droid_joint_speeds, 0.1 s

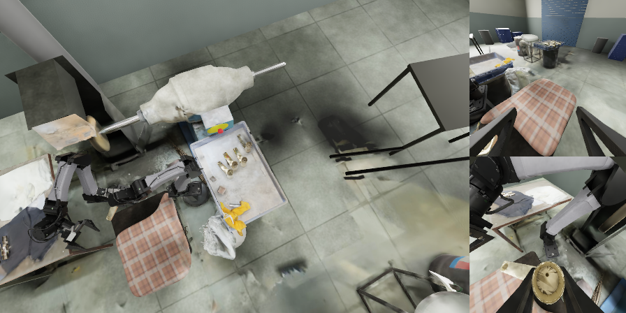R joints 114 59 64 -41 31 20, -52 58 196, 17 84 -52, 98 -19 0, 38. L joints 168 52 48 -31 -65 -36, -255 144 187, -52 -82 -23, -85 53 4, 92. Camera -254 -538 1336, 30 -3 -95, -7 -100 1

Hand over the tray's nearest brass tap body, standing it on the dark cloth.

[0.49, 0.31, 0.23, -0.24, 0.35, 0.43, 1.00, 0.05, 0.06, 0.04, -0.18, -0.12, -0.21, 0.00]
